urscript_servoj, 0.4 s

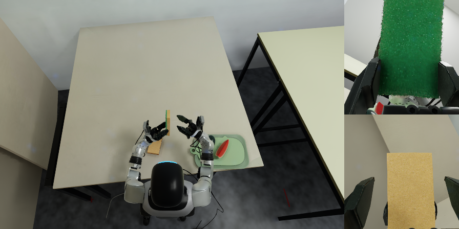R joints -35 -19 -8 14 64 37 58, 339 -37 273, 23 80 56, 91 3 -41, 81. L joints -28 16 -7 9 -68 20 -54, 326 18 240, 30 -74 61, -90 -2 43, 57. Camera -132 -14 1154, 50 1 -87, 4 -100 1
servoj([-0.6191, -0.3288, -0.1330, 0.2388, 1.1108, 0.6491, 1.0060]) # right
rq_move(1) # right
servoj([-0.4885, 0.2715, -0.1288, 0.1610, -1.1896, 0.3541, -0.9376]) # left
rq_move(78) # left

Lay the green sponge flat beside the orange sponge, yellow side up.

servoj([-0.7042, -0.2078, -0.0625, 0.2506, 1.0470, 0.5812, 0.9070]) # right
rq_move(110) # left
